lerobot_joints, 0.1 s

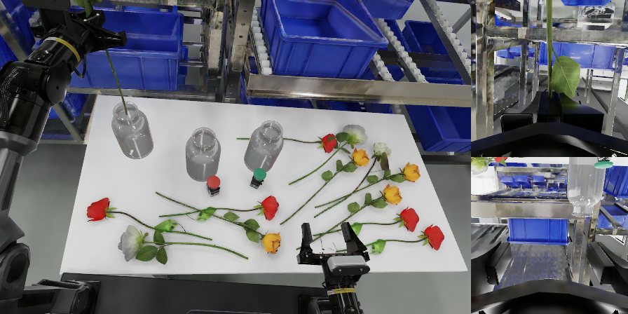R joints 7 0 2 -4 11 4, 182 -280 198, 99 9 -10, -10 99 -2, 86. L joints -6 90 -96 0 23 -5, 487 269 454, 98 -6 -19, 4 100 -8, 0. Camera -2 15 845, 48 -9 -88, 5 -99 13
{"right_j1.pos": 6.7, "right_j2.pos": -0.1, "right_j3.pos": 1.9, "right_j4.pos": -4.1, "right_j5.pos": 10.9, "right_j6.pos": 3.6, "right_grip.pos": 100, "left_j1.pos": -5.5, "left_j2.pos": 89.9, "left_j3.pos": -96.0, "left_j4.pos": 0.0, "left_j5.pos": 23.1, "left_j6.pos": -4.6, "left_grip.pos": 1}

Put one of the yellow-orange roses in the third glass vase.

{"right_j1.pos": 6.7, "right_j2.pos": -0.1, "right_j3.pos": 1.9, "right_j4.pos": -4.1, "right_j5.pos": 10.9, "right_j6.pos": 3.6, "right_grip.pos": 100, "left_j1.pos": -5.0, "left_j2.pos": 88.5, "left_j3.pos": -86.8, "left_j4.pos": -0.3, "left_j5.pos": 15.2, "left_j6.pos": -4.7, "left_grip.pos": 0}
